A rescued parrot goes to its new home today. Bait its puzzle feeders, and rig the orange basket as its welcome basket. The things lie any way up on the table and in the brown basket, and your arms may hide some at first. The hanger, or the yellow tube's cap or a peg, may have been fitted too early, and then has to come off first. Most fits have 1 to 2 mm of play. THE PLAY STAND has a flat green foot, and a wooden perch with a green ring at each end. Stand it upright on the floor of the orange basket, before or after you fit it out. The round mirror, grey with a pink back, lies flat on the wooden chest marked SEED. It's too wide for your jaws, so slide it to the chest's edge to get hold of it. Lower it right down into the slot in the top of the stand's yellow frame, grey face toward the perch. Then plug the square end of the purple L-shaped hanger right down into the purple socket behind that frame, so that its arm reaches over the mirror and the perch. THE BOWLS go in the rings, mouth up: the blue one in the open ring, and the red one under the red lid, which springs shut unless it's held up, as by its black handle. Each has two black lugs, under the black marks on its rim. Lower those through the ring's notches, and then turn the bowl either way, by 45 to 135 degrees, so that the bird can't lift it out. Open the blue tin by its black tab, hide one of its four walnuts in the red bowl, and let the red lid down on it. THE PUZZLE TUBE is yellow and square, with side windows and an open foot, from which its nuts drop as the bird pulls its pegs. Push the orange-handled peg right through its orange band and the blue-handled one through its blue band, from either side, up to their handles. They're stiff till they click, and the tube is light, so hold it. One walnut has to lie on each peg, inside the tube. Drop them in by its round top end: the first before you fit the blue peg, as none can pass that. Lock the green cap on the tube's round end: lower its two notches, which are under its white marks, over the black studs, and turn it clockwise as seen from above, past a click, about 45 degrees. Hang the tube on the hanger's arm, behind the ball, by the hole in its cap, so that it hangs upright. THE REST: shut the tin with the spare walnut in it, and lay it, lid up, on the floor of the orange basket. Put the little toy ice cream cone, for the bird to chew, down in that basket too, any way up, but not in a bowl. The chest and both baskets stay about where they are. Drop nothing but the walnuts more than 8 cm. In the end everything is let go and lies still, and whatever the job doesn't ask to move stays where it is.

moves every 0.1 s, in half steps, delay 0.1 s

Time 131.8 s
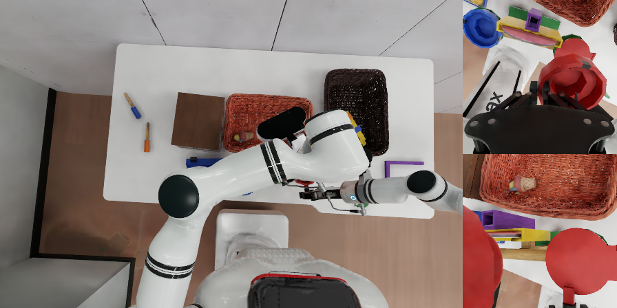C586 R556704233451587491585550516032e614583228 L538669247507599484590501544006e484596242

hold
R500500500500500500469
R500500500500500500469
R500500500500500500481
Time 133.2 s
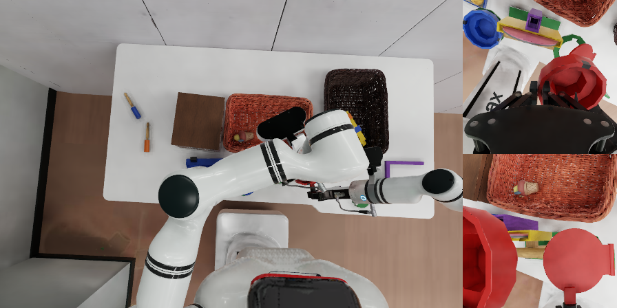C586 R559696234451586491585550516016e615576223 L538669247507599484590501544006e484596242

R543474508
R543486508
R540494507
R535498506
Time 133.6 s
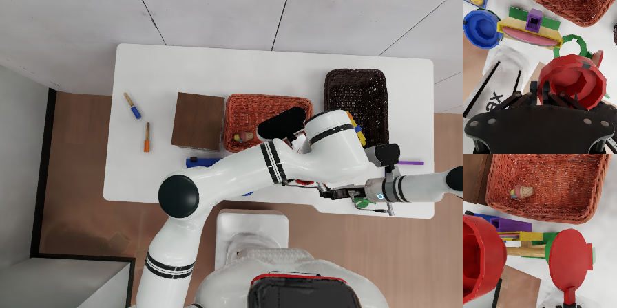C586 R566691235450586490585550516016e618573219 L538669247507599484590501544006e484596242

R524500504
R519502504
R521504503
R521506503
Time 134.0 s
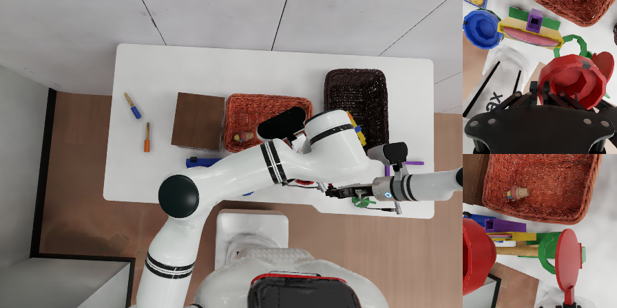C586 R570691236450586490585551516016e620573218 L538669247507599484590501544006e484596242

R521506503
R521506503
R521506503
R514504503
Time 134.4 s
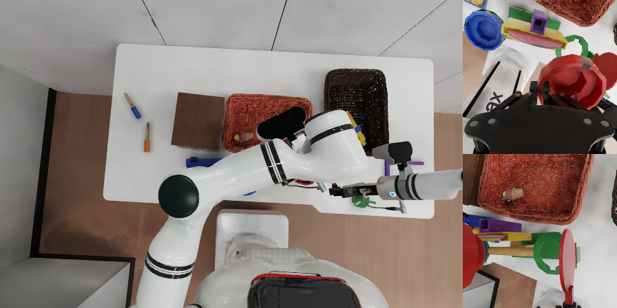C586 R573692237450586490585550516016e621574218 L538669247507599484590501544006e484596242

R507502500
R504500499
R504502499
R504502499
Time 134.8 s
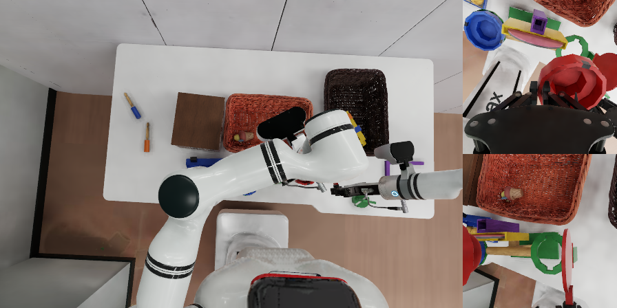C586 R574692237450586491585550516016e622575217 L538669247507599484590501544006e484596242

R504502499
R506502501
R504502499
R504502499
R504502499
R506502501
R504502499
R504502499
R504502499
R504502499
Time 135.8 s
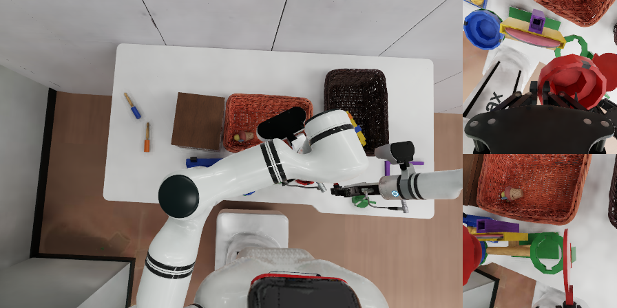C586 R574692237450586491585551516016e622575217 L538669247507599484590501544006e484596242

R504502499
R504504499
R503504501
R503504501
R502502499 L515524497
R499502498 L532550494502500499495
R497500499 L543564489
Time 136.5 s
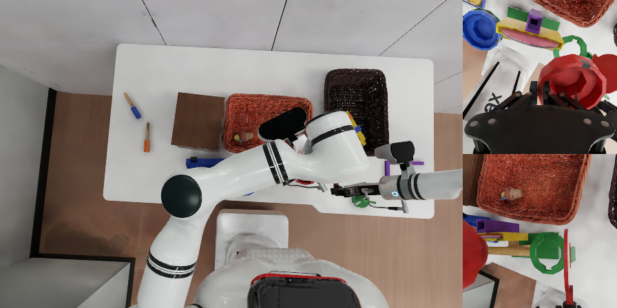C586 R574692237450586491585551516016e622575217 L539670247507599485590501544006e485596242

L526540492
R498502501 L517544496
R497502499500500500490 L517554501
R497502499 L518558498499500498495
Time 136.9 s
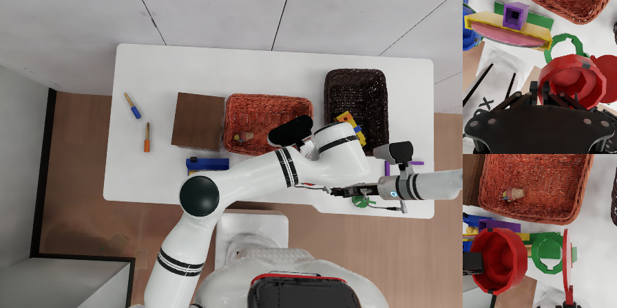C586 R573691236450586490585551516016e622574217 L545680246507599486590500544006e489602241

R500502500 L513546498
L507538500
L503532501
L500526500
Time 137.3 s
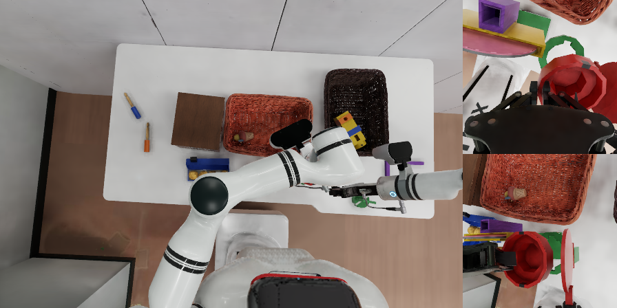C586 R572691236450586490584551516016e621574217 L548690246508599485590499544006e492607240

L500522500
L502518499
L502518499
L500516500
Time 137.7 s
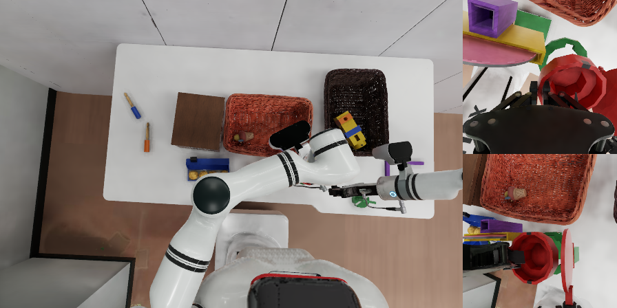C586 R572691236450586490584551516016e621574217 L548694246508599485590499544006e492610239

L501516502
L501514502498502501495
L500508500
hold
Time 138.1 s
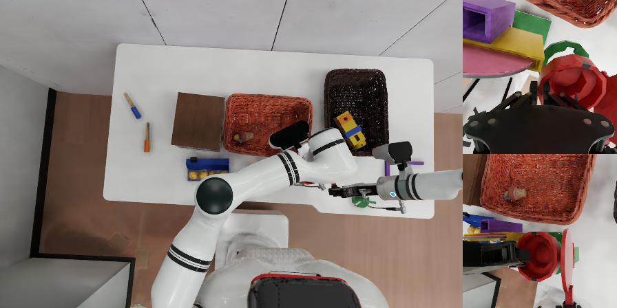C586 R572691236450586490584551516016e621574217 L548697246507599485590500543006e493611239

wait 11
L500504500
L500508500
L501514502500498500495
L501518502
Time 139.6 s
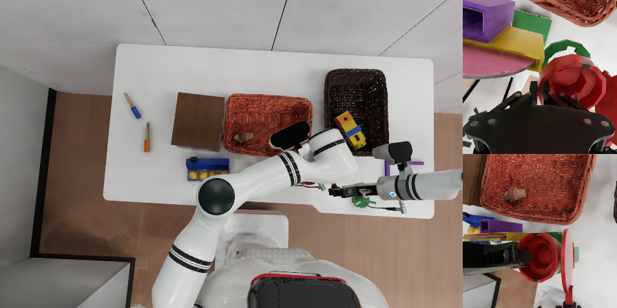C586 R572691236450586490584551516016e621574217 L548698246507599485590500543006e494612238

L500520500
L500520500
L498518501
L498518501
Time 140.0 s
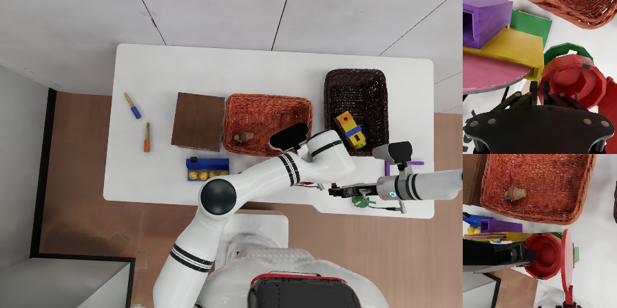C586 R572691236450586490584551516016e621574217 L549701246507599485590500543006e494614238

L498518501
L498518501
L500512500
R503502501 L500512500
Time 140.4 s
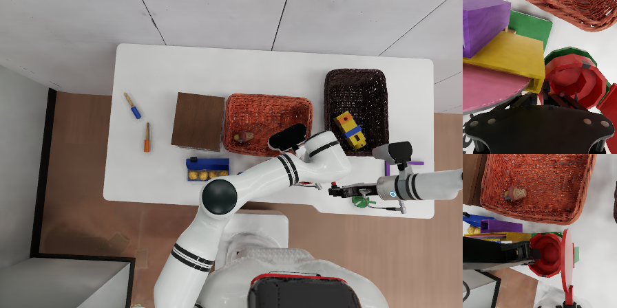C586 R572691236450586490584551516016e621574217 L548704246507599485590500543006e494615237

L500514500
R503504501 L498512501
R503504501 L498506501
R503502501 Le495492503
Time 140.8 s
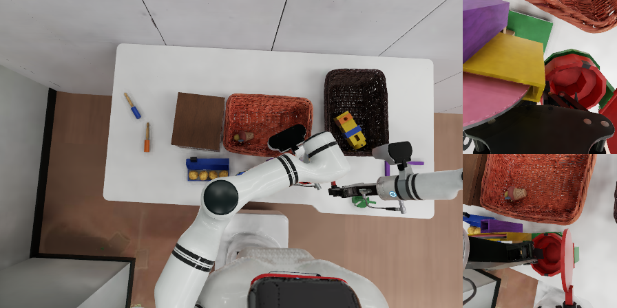C586 R572691236450586490585551516016e621574217 L549706246507599485590500543006e495616237

R503502501 Le495492503
R503502501
R503502501
R503502501
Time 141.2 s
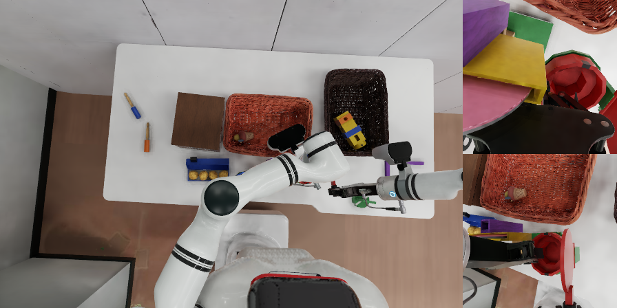C586 R572691236450586490585551516016e621574217 L548706246507599485590500544006e495616237

R504502499
R504502499
R503502501
R503502501
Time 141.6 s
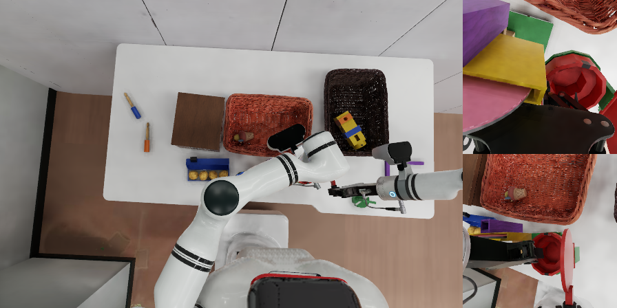C586 R572691236450586490585551516016e621574217 L548706246507599485590500544006e495616237

R504504499
R504504499
R506502501
R506502501
R504502499
R503502501 L502500499500494500495
R503502501 L502500496500486500495
R503502501 L503500493500476500495
R503502501 L503500493500470500495
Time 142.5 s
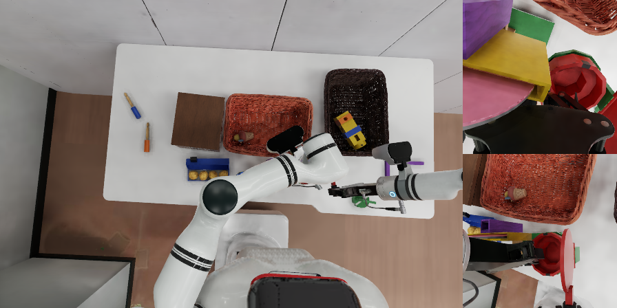C586 R572691236450586490585551516016e621574217 L549706245508599485586500551006e494616238

R504502499 L506500494500470500495
R504502499 L506500494501470497495
R504502499 L506500494501470497495
R503502501 L506500494500470500495
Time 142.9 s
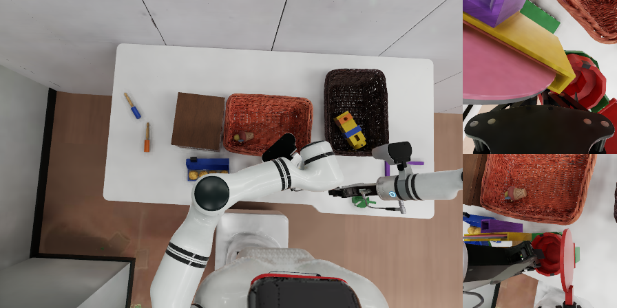C586 R572691236450586490585551516016e621574217 L550706244511599487574500567006e491616239

R503502501 L507500496500470500495
R504502499 L508500495500470500495
R506502501 L508500495500468500495
R506502501 L508500495500470500495
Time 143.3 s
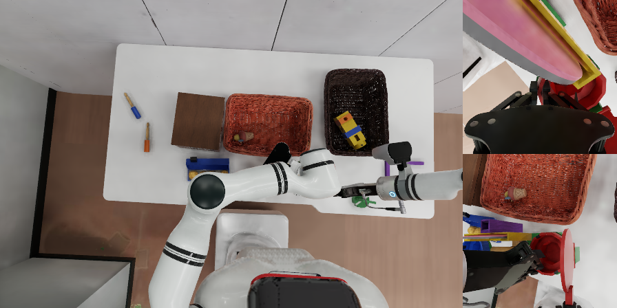C586 R572691236450586490585551516016e621574217 L552706243514599490556500583006e489616240

R503502501 L509500496500470500495
R503502501 L508500497500470500495
R503502501 L509500496500470500495
R504502499 L509500496500470500495
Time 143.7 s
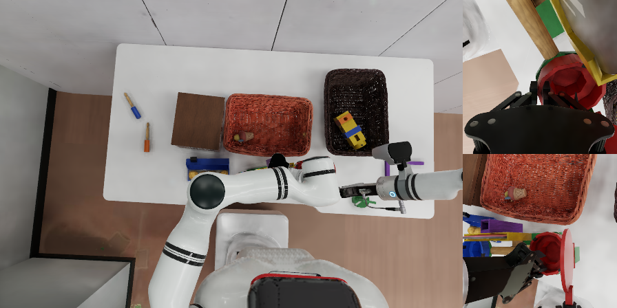C586 R572691236450586490585551516016e621574217 L554706242516599494533500595006e489616240

R504502499 L509500496502470499495e506486501
R504504499 L509500496502470499495e507486500
R503502501 L511500498500470500495
R503502501 L509500499500470500495
